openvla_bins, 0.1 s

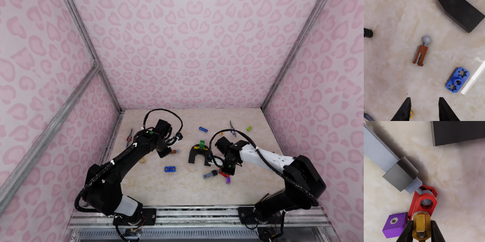R 244 273 845, 1 62 79, 35 -74 58, 21. L -87 159 836, 16 37 91, 49 77 -40, 35. Camera 872, -1 -66 -75

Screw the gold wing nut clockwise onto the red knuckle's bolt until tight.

127 125 127 130 126 128 0 128 128 128 128 128 128 98
